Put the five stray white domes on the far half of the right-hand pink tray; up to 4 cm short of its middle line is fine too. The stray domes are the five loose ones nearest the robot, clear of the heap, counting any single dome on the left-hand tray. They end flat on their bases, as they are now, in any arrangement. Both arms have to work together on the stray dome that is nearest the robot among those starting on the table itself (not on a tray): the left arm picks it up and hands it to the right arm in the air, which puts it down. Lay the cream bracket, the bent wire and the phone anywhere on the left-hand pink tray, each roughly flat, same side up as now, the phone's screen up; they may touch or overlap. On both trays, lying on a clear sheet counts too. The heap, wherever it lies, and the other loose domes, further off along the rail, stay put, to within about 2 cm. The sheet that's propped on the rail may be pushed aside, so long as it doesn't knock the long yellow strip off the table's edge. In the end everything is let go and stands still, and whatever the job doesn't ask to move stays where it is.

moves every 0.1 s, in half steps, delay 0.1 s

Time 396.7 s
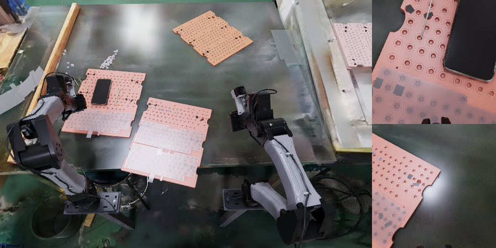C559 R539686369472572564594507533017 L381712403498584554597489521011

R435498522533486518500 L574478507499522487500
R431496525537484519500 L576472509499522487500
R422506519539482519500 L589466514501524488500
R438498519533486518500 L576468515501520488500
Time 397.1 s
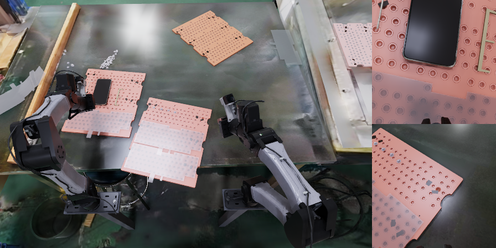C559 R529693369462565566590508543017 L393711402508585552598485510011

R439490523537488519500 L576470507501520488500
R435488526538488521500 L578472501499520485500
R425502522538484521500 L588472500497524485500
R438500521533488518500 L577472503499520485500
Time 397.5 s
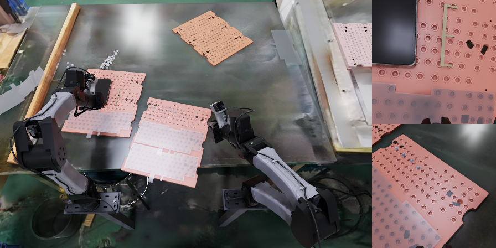C559 R519699369451556567584508554017 L405709402517585549598481498011

R439494523535490518500 L575472495499520485500
R433488524538488521500 L576476482497522485500
R425498522540486523500 L588474475497526485500
R440490519534490520500 L574474480497522485500
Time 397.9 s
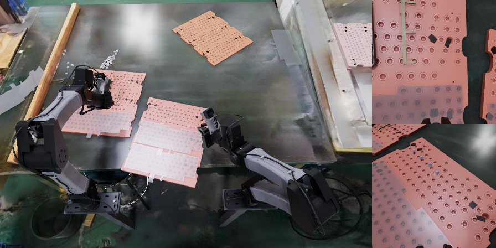C559 R510707369443548566578507562017 L417706400527585546596476487011

R442476522538490523500 L573476478497522485500
R439464525543488526500 L576478474495524485500
R433480522543484526500 L587476469495528485500
R447478515538486521500 L576476474497524485500
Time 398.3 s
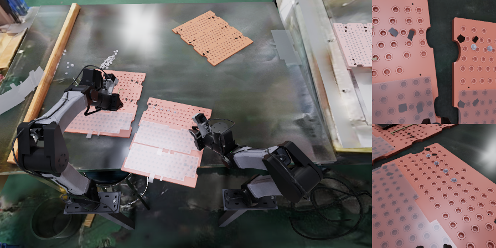C559 R501714371436540566573506568017 L428704396537584540593471476011

R456460514536490521500 L574474474497524485500
R460444515534492520500 L576472474497524485500
R460458513525494516500 L589472469498528483500
R468470513520496511500 L575474476499524485500
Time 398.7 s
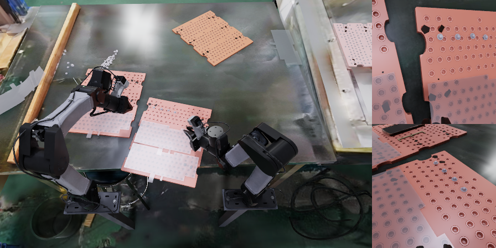C559 R496716372432532566570503571017 L440703391545583533588466466011

R469472520518498510500 L575472476499524485500
R470476524516500510500 L578470475498524483500
R468484525514500509500 L589468469498528483500
R473482520515500507500 L576472474497522485500
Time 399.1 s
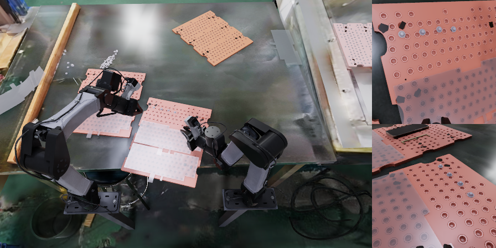C559 R492718374430530565569503572017 L451701386553581526581461455011

R474484523513500507500 L575478476495524485500
R473486527513500507500 L579484477493526484500
R471492530513500507500 L590488473492530482500
R477490521513500507500 L585506478491522486500
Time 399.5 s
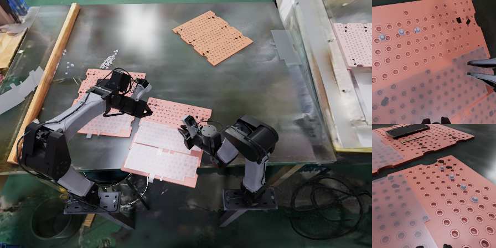C559 R489719376430529565569503573017 L462697381561577520572457445011

R483482512513500507500 L573526488490514491500
R488474508513500507500 L561540502491506494500
R488472508513500507500 L555546511493500494500
R490476508511500507500 L550550516495498495500
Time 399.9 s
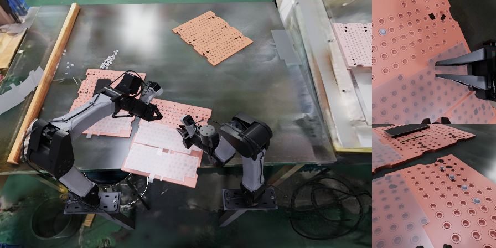C559 R488721377430529565569502573017 L472698377565575512565454440011

R490476508511500507500 L542554516495498497500
R490476506511500507500 L533554516494496499500
R490476508511502507500 L523548516494496499500
R490476506511502507500 L519544515496496499500
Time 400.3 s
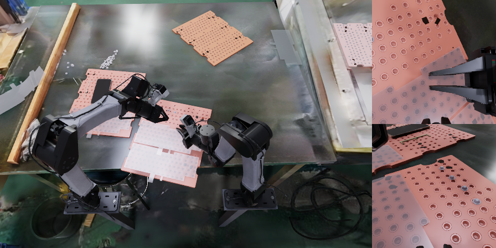C559 R488721377430529565569502573017 L478702377566574512564452439011

R490476506511500507500 L517544514
R490478506511500507500 L520546513496496501500
R490478506511500507500 L520548511493496503500
R490478506509500504500 L520550511493496503500
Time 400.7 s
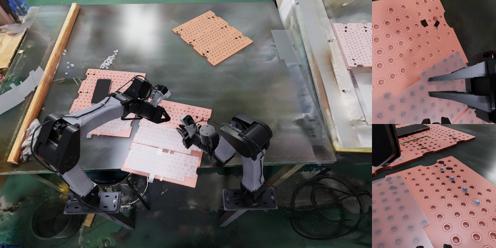C559 R488720377430528565569502573017 L480704378567573512563452439011

R490480506509500504500 L516548512495496503500
R490482506509500504500 L512544511495496503500
R490482506509500504500 L508540510495496503500
R490480506509500504500 L506536510495496503500
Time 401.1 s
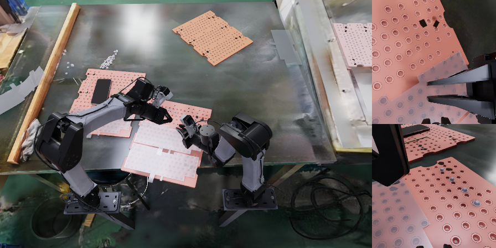C559 R488720378430528565569502573017 L481705378567573512563452439011

R490480506509500504500 L506536510495496505500
R490480506509500504500 L504538509493496505500
R490482506509500504500 L504536509493496505500
R490482506509500504500 L504536509493496505500
R492482506509502504500 L504536509493496505500
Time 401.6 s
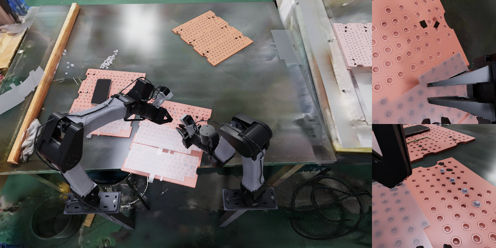C559 R488720378429527565568502573017 L481706378567573512563452439011

R492484506507502504500 L504536509495496505500
R495484505507502504500 L504536509495496505500
R494486507507502504500 L505534507493496503500
R495486505507500504500 L506534508493496503500
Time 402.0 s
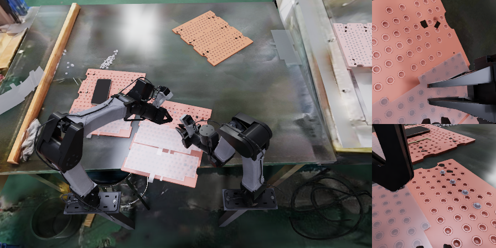C559 R488720378430527566569502573017 L481706378567573513563452439011

R495486505507500504500 L506534508493498503500
R495486505507500504500 L506534508495498503500
R495486505507500504500 L506534508495498503500
R495486505507500504500 L506534508495498503500
R495488505505500503500 L506534508493498503500
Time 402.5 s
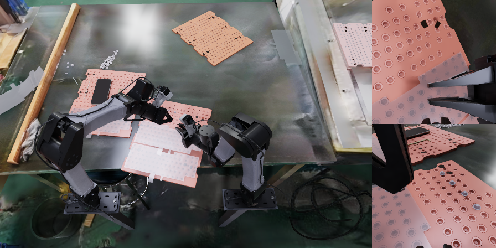C559 R487719378429526566569502573017 L481706378567573513564452440011

R497492503 L506534508493498503500
R498496502 L505528505495498503500
L505520505
L505518505
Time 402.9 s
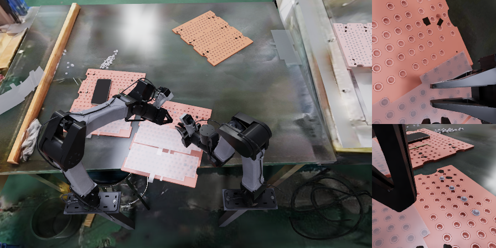C559 R487718378429524566568501573017 L482708378567574512564452440011

L503518507
L503518505
L503518505
L503518505
L503518507
L503518505
L503518505
L501516504
L501516504
L511520505
L523526507
L529530507
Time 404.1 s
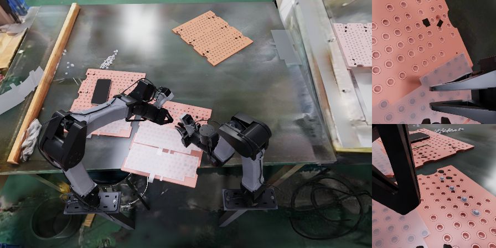C559 R487718378429524566569501573017 L482709379567574512564452440011

L531528509
L524516514
L519512517
L517512516
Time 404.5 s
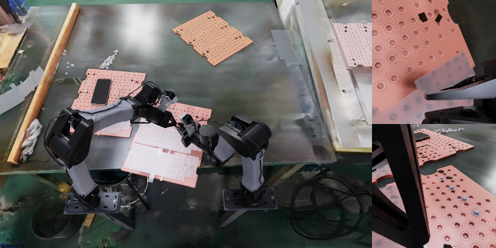C559 R487718378429524566569501573017 L486713377566575510564451441011

L515512514
L516516510
L515520507
L511522507
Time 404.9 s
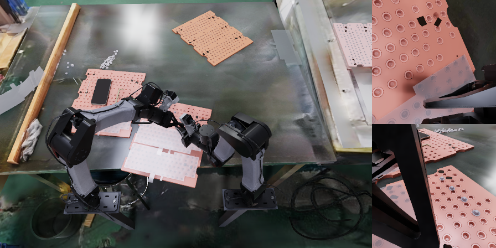C559 R487718378429524566569501573017 L487713378566574511564451440011

L507522506
L503520503
L502520502
L502520502
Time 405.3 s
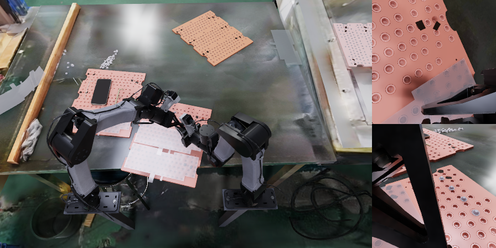C559 R487718378429524567569501573017 L489713379567573512564452440011

L502520502
L502520502
L502520502
L500520500
L502520502
L500518500
L500514500
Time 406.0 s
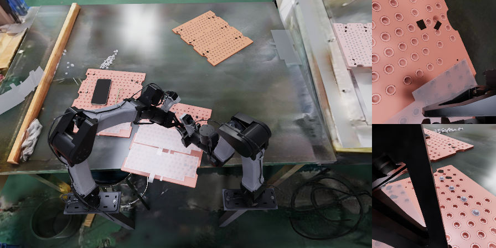C559 R487718378429524567569501573017 L489714379567574512564452440011

L500512500
L500512502
L500512500
L500512500
L500512502
L500512502
L500512502
L500512500
L500512500
L500512500
L498512500
L498512500
L498510500
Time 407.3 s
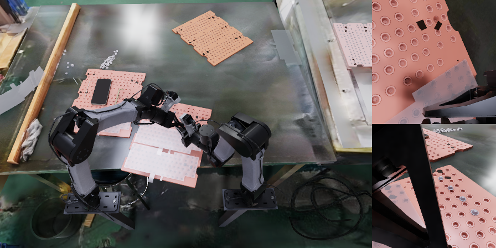C559 R487718379430524567569501572017 L489715379567574512564451440011

L498510500
R500500500500500500490 L498510500
R500500500500500500490 L498510500
R498498498502500500494 L498512498
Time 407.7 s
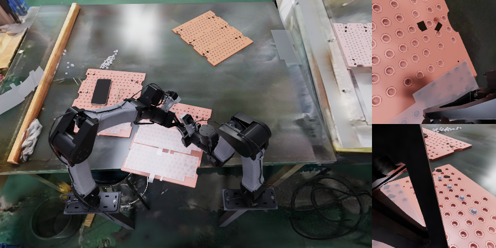C559 R487718379430524567570501572012 L489715379567573512564452440010

R497496497 L497510497
R497496497 L497510497
R498496498 L497510497
R497496497502498500505 L497510497
R497496497 L497510497
R497496497 L497508497
R497494497 L497508497
R497494497 L498508498
R497494497 L498508498
R497494497 L498508498
R496492499 L498506498
R496492499 L497506497
R496492499 L497506497
R496492499 L498506498
R496492499 L498506498
R496492499 L498506498
R496492499 L497506497
R496492499 L497506497
R497494497 L497506497
R498494500 L498506498
R498494500 L498506498
R496492499 L497506497
R498494500 L498506498
R498494500 L498506498
R496492499 L497506497
R496492499 L498506498
R498494500 L498506498
R498494500 L498506498
R498494500502498502507 L497506497498500502512
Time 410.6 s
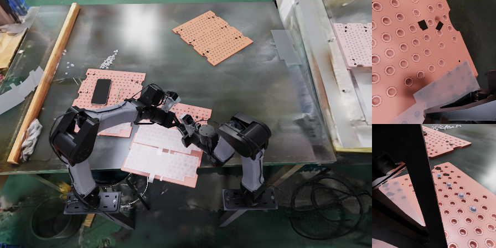C559 R488719379431525568570500572011 L489715379567574512564452441009

R498492500 L497506497498500502512
R497492497 L499504496498500500507
R497492497 L504500491
R497492497 L504500491
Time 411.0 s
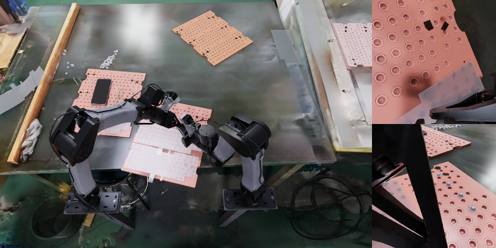C559 R488719379431526568570500571011 L488716380565575514566453441020

R496492499 L504498491
R496492499 L497484497
R496490499 L491468502
R502498498 L486454507
R508504500 L481440510
R529506517497500497500 L469418511
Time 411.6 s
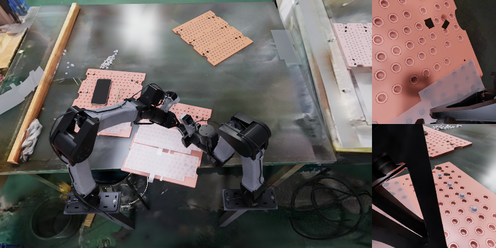C559 R487719379430525567569500572011 L488716380564576512567453443020

R550510534486504489500 L454398512501504496500
R549516530484504488500 L463404510504504493500
R553512537479504483500 L462388504509506490500
R555520539472502477500 L462378495509510488500
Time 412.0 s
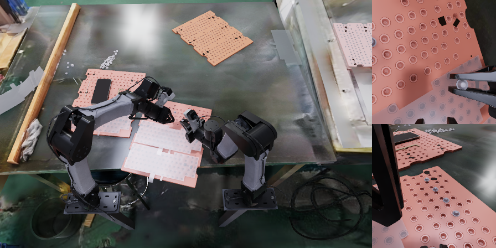C559 R492716384432525569571499571011 L482712382561578510570453446020

R567526546467502472500 L456368494511510488500
R560532532468502476500 L466380498511508488500
R556550523463500473500 L479404493511508488500
R555564521457500472500 L492426488509508488500
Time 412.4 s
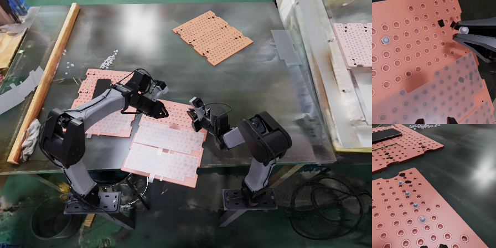C559 R500713394436532570573497568011 L476703383562578511569453445020

R546554515462500477500 L496436489509508490500
R539550509471502485500 L497436493509506488500
R526558496476500490500 L499434496511506488500
R516564493479498493500 L498434498511506486500
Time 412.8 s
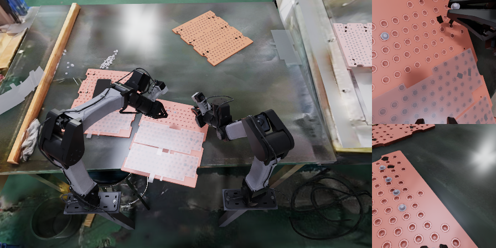C559 R505716399440543567573497568011 L475703382561579509569452446020

R509568498481500494500 L498434498511506486500
R509560496483500494500 L498434498511506486500
R508546500488502497500 L498434498511506488500
R507534506492502498500 L498434498511506488500
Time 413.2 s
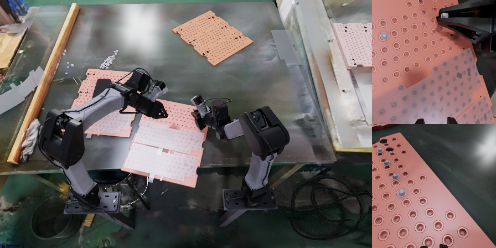C559 R505723398440549563572499569011 L475702381562578509569452445020

R506536508492502500500 L500438500511504488500
R509532504492502500500 L502444502510504490500
R507530504492502500500 L502448502510504490500
R507530504492502500500 L500448502510504490500
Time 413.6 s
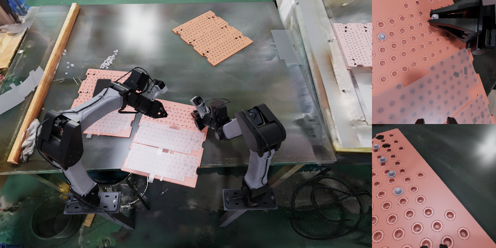C559 R504725399440549563572499569011 L475701381562578509568452445020

R505534503492502500500 L499448504510504490500
R506536501490502498500 L499448504510504490500
R508532500490502498500 L499448504510502490500
R508524500492502500500 L502448502510502490500
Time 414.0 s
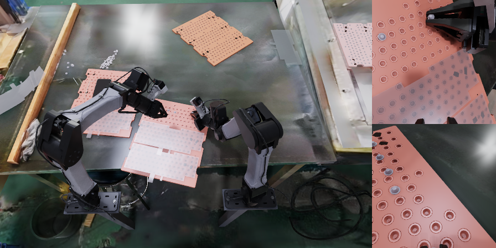C559 R504728400440549563572499569011 L475701381563578509567452444020

R509522498492502500500 L502450502510502490500
R509524496492502500500 L502450502509502490500
R509524496490502498500 L502450502509502490500
R510526494490502498500 L502450502508502492500
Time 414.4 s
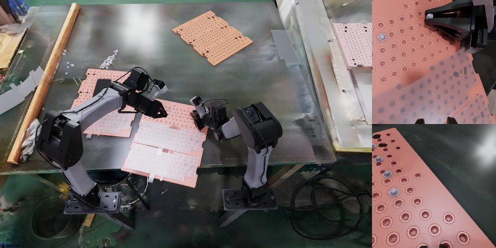C559 R504727401440548564572498569011 L475701381563577509567452444020

R510526494488502497500 L502450502508502492500
R510526494488502497500 L502450502510502492500
R510526494488502497500 L501450504510502490500
R510526494488502497500 L501452504510502490500
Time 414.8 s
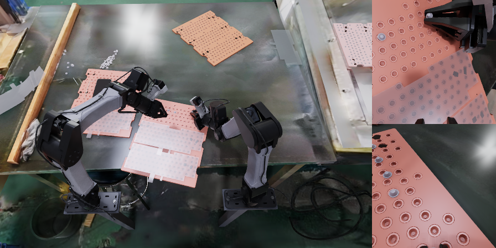C559 R504727401440547564572498569011 L475700381563577509567452444020

R510526494488502497500 L501452504510502492500
R510526494488502497500 L501452504510502492500
R510526492488502497500 L501452504510502490500
R508520492490502498500 L501452504510502490500
R504514493494502501500 L501452504510502492500
R503510495 L501452504510502492500
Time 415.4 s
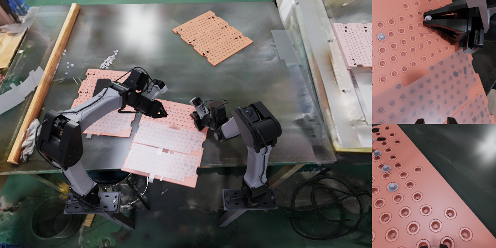C559 R504729400440550563572499569011 L475700381563577509567452444020

R503508497 L501452504510502490500
R505506497 L501452504510502490500
R505504497 L501452504510502490500
R505504497 L501452504510502492500
R503504497 L502452502510502492500
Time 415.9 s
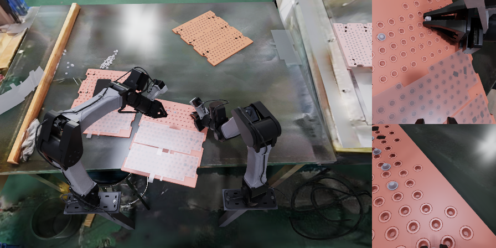C559 R504730400440550563572499569011 L475700381563577509567452444020

R503504497 L501456504508502492500
R503504497 L501462504508502494500
R505504497 L501464504506502493500
R503504497 L501466504506502493500
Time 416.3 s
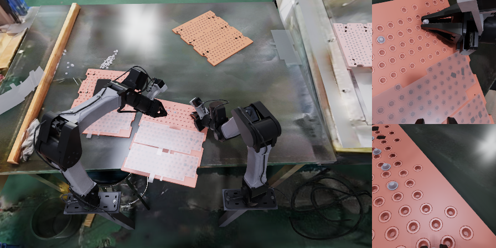C559 R504730400440550563572499569011 L475699381564577510567452443020

R503506497 L502466502506502493500
R503504497496502501514 L500468502506502493500
R505504497496502501513 L500468502505502495500
R503506497496502501508 L500468502505502495500
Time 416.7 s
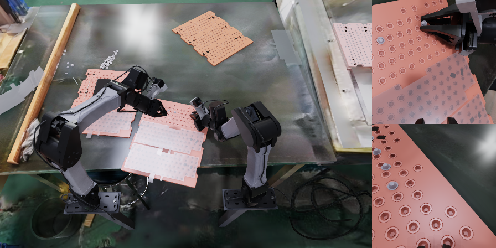C559 R504730400440550563572499569020 L475698381564576510567451443020

R503506497 L500468502505502495500
R503506497 L502468502507502495500
R503506497 L502468502507502495500
R503506497 L501468504507502495500
R503506497 L501468504508502494500
R503506497 L501468504507502495500
R503506497 L502468502507502495500
R502486498502502502500 L501468504507502495500
R502466502507500504500 L499468504507502495500
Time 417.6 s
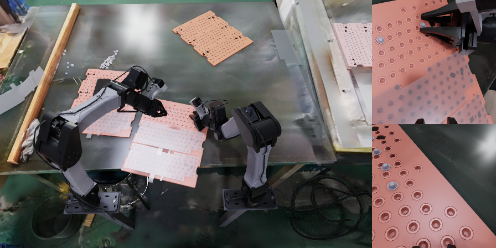C559 R504730400440550563572500569024 L475698381564576509567451444020

R502448500511500505500 L502468502507502495500
R504430501517500508500 L499470504507502495500
R523420481517500508500 L501468504507502495500
R540426462513500505500 L499470504507502495500
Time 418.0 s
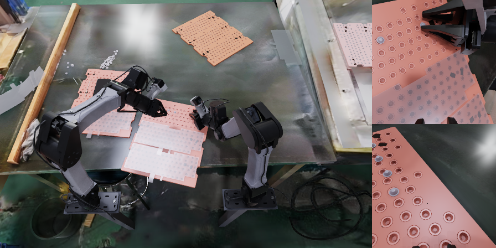C559 R504726401440547564572499569024 L475698381564576509567451443020

R548442453509500504500 L502468502507502495500
R541456456508498502500 L500470502507502495500
R533472456 L499470504507502495500
R528480459 L502470502505502495500
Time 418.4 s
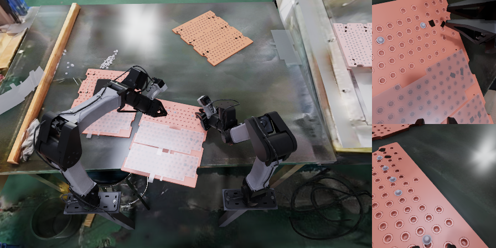C559 R511718396440543567574499567024 L475698381564576509566451443020

R523482464504494499500 L502470502505502495500
R519482470504496499500 L502468502505502495500
R515484471505496497500 L499468504507502495500
R513484472505496497500 L500470502505502495500
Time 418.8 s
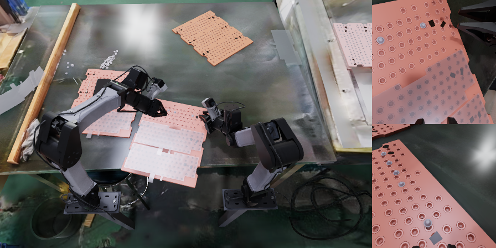C559 R515717392439543567574500567024 L475698381564576509566451443020

R514484474507496497500 L500470502505502495500
R516486477507496497500 L500470502505502495500
R516486477505496497500 L500470502505502495500
R508486481505496497500 L500470502505502495500
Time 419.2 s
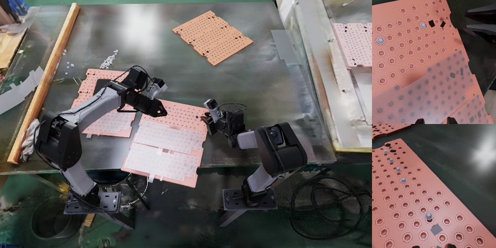C559 R517716389439543567574500567024 L475698381564576509566451443020

R504488484507496497500 L500470502505502495500
R503492486505496497500 L500472502505502495500
R503494486505496497500 L502480500505502495500
R503492488507496497500 L502490500
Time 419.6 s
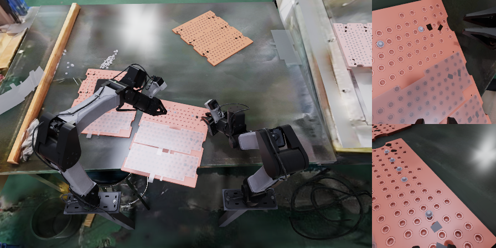C559 R517715389439543567574500567024 L475695381565575511565451442020

R503490488507496497500
R503490488507496497500
R502490490507496497500
R502490490507496497500
R502490490507496497500
R504490491507496497500
R504490491507498497500
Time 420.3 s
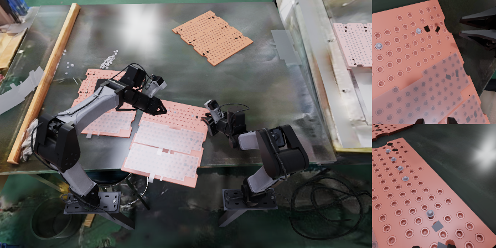C559 R517715388439543566573500568024 L475694381566574511565451441020

R502490492505498497500
R502492492
R502492492
R501492494
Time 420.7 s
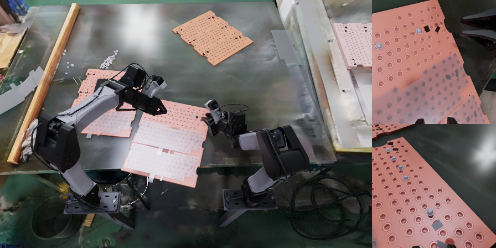C559 R517715388439544566573499568024 L475694381566574511565451441020

R501490494
R501490494
R501490494
R501490494
R501490494
